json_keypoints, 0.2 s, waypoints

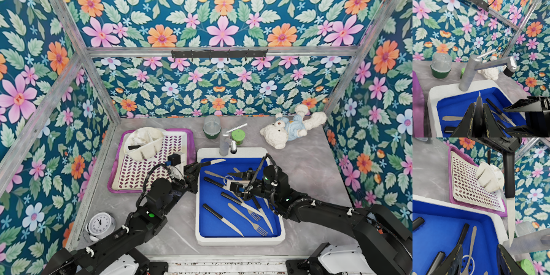R 279 -19 155, 47 82 -33, 76 -19 62, 40. L 295 99 233, 81 -58 -5, -52 -77 37, 11. Camera -109 70 892, 63 0 -78, -1 -100 -1
{"right": {"points": [222.4, -116.8, 195.1, 255.9, -12.9, 136.8, 301.8, -24.2, 174.0]}, "left": {"points": [197.4, 168.3, 239.3, 286.9, 86.9, 238.4, 302.9, 110.3, 227.0]}}

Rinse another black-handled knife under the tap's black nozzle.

{"right": {"points": [208.7, -112.7, 193.1, 242.4, -15.5, 124.3, 292.1, -28.7, 156.7]}, "left": {"points": [199.0, 186.6, 261.6, 294.8, 114.6, 249.8, 304.0, 130.8, 242.5]}}
